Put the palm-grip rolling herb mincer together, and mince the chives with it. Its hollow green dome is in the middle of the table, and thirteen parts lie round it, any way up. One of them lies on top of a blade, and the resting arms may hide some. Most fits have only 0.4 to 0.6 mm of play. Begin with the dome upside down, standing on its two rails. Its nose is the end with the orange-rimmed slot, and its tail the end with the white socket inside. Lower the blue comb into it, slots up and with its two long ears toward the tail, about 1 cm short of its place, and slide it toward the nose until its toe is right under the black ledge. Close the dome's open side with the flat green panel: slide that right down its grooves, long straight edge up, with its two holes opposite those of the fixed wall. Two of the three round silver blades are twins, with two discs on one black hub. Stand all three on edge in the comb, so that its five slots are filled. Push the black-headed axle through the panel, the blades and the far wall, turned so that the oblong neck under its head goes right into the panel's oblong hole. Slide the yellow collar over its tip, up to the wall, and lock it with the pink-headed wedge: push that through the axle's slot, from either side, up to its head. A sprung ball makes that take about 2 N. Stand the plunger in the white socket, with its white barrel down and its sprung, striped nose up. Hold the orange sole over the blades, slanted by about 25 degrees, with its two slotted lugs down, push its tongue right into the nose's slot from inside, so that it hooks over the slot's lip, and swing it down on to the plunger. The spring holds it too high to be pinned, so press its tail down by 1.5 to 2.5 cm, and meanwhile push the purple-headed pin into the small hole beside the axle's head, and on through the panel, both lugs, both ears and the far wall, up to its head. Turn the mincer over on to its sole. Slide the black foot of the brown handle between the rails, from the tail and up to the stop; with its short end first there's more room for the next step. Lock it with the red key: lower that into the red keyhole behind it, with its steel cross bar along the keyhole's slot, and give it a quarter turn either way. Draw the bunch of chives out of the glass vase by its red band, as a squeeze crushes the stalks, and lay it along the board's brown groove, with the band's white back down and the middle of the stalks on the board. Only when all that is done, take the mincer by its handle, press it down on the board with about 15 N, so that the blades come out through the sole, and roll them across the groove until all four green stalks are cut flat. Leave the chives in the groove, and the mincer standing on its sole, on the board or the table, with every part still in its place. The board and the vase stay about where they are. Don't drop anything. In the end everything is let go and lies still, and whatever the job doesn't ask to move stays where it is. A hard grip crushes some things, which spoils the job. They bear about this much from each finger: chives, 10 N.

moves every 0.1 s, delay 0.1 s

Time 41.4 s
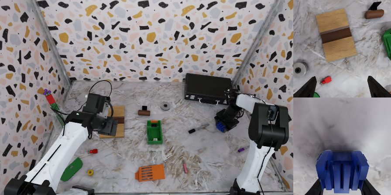C548 R613709380501600503552502415057 L459672358509586551598500482088

R501499500500500500460
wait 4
R500489500
R500479499
R494465497500504500490
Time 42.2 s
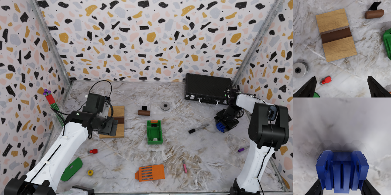C548 R613709379501600502552501415057 L459672358509586551598500482088

R488451497502508499490
R476453488503518499490
R466460480504527499490
R461478472503534500490
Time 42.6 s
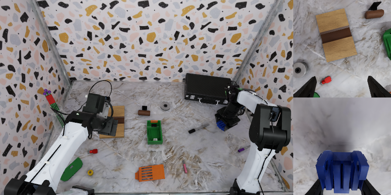C548 R609700377501600501545501411057 L459672358509586551598500482088

R463497466501539500490
R469513467501540500490
R474519473504539500490
R481515484507533499490
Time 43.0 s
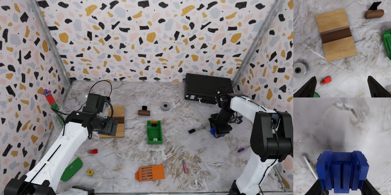C548 R596701364501600497516497401057 L459672358509586551598500482088

R487508493508527499490
R493499505509519499490
R497495508508512499490
R499493508507507499490
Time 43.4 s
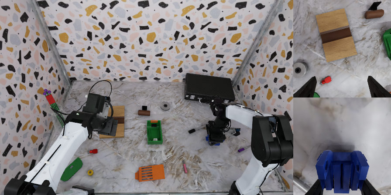C548 R592707359501600498493498400057 L459672358509586551598500482088

R500492505505504499490
R500492503504503499490
R500492502504502499490
R500493502503501499490
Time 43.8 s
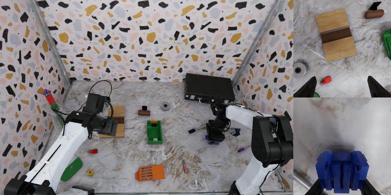C548 R592706361501600501489501401057 L459672358509586551598500482088

R501497501
hold
R502501500
hold
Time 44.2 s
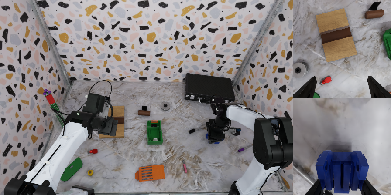C548 R591705361501600503488504401057 L459672358509586551598500482088

hold
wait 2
R500505500
R500508500
R500511499
